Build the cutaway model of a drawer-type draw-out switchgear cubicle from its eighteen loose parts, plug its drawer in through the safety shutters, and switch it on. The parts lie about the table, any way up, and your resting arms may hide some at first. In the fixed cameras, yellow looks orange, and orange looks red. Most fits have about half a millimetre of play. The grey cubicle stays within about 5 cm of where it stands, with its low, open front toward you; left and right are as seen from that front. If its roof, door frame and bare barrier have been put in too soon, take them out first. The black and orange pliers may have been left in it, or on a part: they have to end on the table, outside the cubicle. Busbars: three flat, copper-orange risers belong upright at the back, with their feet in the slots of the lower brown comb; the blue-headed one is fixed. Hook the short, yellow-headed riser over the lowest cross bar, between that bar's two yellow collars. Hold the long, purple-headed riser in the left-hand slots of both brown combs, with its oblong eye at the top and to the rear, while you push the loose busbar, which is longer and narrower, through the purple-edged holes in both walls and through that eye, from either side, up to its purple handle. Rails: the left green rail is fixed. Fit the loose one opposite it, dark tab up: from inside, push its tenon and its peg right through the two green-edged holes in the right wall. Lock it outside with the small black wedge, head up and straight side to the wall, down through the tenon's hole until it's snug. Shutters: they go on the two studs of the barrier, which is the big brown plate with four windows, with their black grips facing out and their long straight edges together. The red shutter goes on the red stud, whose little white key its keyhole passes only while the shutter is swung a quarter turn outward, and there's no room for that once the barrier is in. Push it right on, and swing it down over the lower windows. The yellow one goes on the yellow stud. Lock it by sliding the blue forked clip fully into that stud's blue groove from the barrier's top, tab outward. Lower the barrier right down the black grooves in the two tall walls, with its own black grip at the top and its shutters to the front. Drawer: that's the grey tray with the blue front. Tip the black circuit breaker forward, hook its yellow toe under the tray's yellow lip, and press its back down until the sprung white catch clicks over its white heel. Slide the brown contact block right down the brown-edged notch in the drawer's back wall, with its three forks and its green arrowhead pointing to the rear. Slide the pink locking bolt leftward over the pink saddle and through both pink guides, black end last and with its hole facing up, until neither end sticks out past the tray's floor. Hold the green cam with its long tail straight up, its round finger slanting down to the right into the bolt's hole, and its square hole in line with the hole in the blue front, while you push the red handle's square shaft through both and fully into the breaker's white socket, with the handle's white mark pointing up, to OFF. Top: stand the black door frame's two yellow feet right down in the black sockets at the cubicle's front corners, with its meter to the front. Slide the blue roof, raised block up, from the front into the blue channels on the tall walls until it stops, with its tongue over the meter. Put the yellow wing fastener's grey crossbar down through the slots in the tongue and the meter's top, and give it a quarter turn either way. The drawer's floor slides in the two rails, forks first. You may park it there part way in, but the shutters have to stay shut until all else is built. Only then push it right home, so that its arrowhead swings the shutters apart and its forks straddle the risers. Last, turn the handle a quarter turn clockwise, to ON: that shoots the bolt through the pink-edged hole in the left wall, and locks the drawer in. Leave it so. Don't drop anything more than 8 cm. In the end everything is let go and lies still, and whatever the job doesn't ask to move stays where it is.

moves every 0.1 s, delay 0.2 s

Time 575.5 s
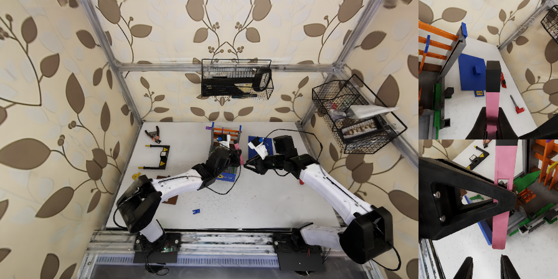C552 R540672350429564530561535571028 L530669364562534571572440466010

R512494509506504496500
R509495507505504496500
R506498505503503497500
R503500503
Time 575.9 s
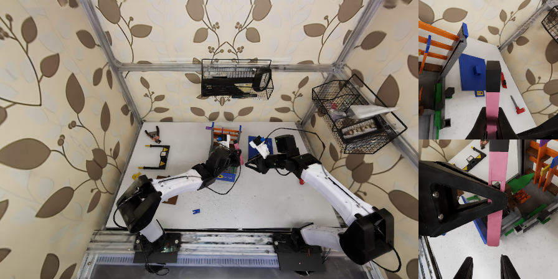C552 R542671351431564534564531571028 L530669364561534571573440466010

R501501502
hold
hold
hold
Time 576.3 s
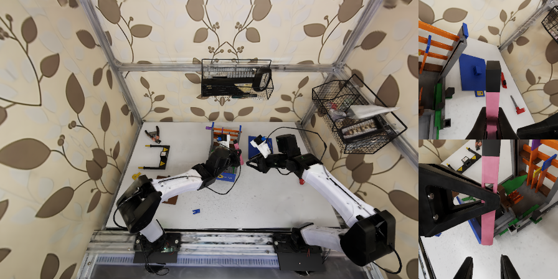C552 R543670352433565536565528570028 L530669364561534571573440466010

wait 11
R510503497496498500500 L501498497503501504491
R520505495492497500500 L501497495506503508491
R533504490487496502500 L500497493510505513491
R537503483484495504500 L499497491511507517491
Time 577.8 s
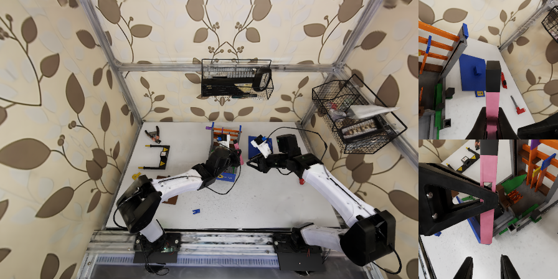C552 R545670352433565536566529569028 L530669364561534572573441466010

R528504479485493505500 L499497491510507516491
R524497474485493509500 L497494490512508518491
R524491472484494514500 L496492489514509519491
R514491476487495514500 L496490488515510521491
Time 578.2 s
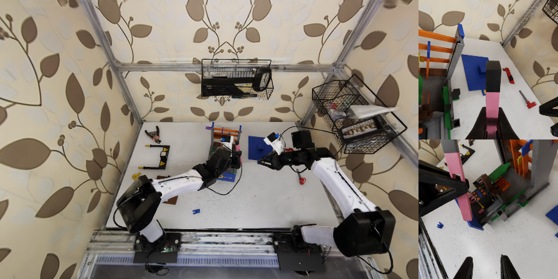C552 R558670353432567530566539564028 L530670363560537571578454457010

R502496480490495512500 L496490487516510522491
R490500482493494508500 L496491487516511523491
R491501487495495506500 L495493487516511524491
R493502490495497504500 L494493488516512524491
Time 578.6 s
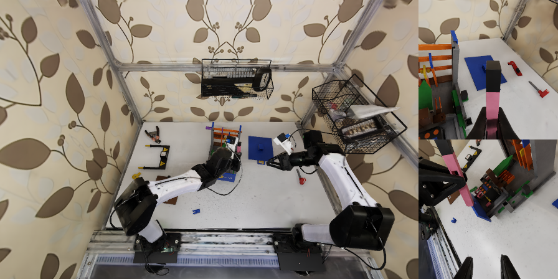C552 R564667349425562523561551561028 L530668360560539570580479444010

R494503490496497503500 L493493488516512524491
R495504491496497503500 L493492489516512524491
R495504491496497503500 L493492489516513524491
R495504492496497502500 L493491491515513524491
